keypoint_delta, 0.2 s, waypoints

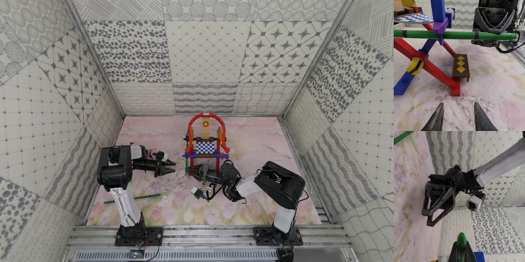R -35 730 367, -96 0 27, 0 -100 2, 8. L -120 793 409, 97 23 0, 1 -3 -100, 37. Camera 881, 0 77 64, 100 0 0

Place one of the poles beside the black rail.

R500500500500517500500482501 L491489494497514497496513506
